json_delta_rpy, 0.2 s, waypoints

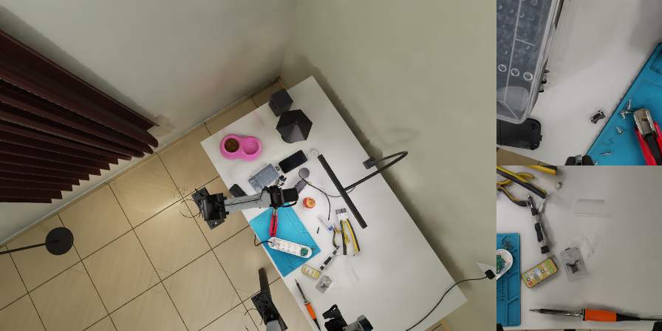R 274 -343 309, 47 2 -88, 1 -100 -1, 95. L 291 184 112, -3 4 -100, 41 -91 -5, 6. Camera 207 216 1360, 7 12 -99, 85 -52 -1

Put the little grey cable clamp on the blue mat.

{"right": {"position": {"x": -0.1, "y": 0.1, "z": 0.2}}, "left": {"position": {"x": 2.3, "y": -46.1, "z": 14.0}, "rotation": {"roll": -2.0, "pitch": -1.2, "yaw": 0.5}, "grip": 0.03}}
